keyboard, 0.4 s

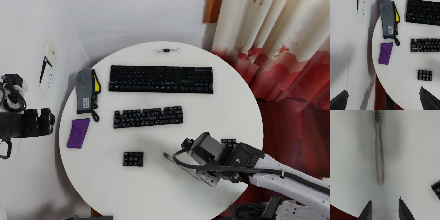R 112 802 175, -21 96 16, 60 1 80, 32. L -356 592 256, -2 88 48, 100 -1 7, 92. Camera 905, -2 90 43, 100 2 0

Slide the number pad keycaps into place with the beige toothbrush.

R> a7 f6 s3 q1 x1
